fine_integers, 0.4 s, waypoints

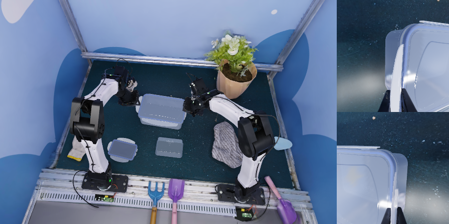R 371 -43 99, 27 38 -89, -6 -91 -41, 4. L 384 211 100, 17 -39 -90, -4 -92 39, 10. Camera -192 21 987, 52 2 -85, 8 -100 2
37074,-4269,9880,-27068,1558,-3578,387,38434,21097,9953,27234,-108,2469,1011

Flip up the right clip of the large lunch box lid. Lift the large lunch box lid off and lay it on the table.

36920,-4465,9874,-27133,1588,-3670,0,38089,21040,9838,27364,-149,2308,0
